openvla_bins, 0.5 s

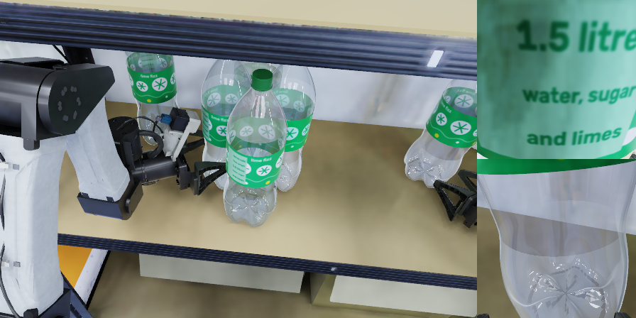R 436 43 685, -44 -58 68, 89 -24 38, 77. L -44 -14 669, 92 -21 33, 39 66 -64, 91. Camera 549, 3 -70 -72

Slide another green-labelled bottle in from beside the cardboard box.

117 120 136 129 125 122 215 96 149 120 122 114 126 255
